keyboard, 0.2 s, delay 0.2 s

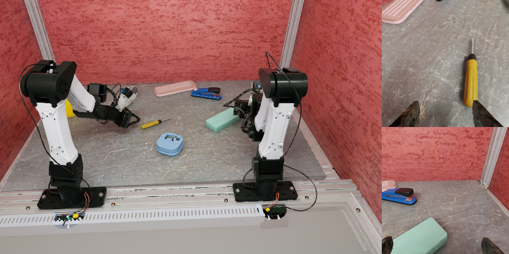R 240 614 976, 2 13 99, 100 3 -2, 95. L -234 678 961, 62 53 58, 67 2 -74, 57. Camera 732, 0 61 80, 100 0 0

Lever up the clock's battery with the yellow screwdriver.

L> a1 r1 x11
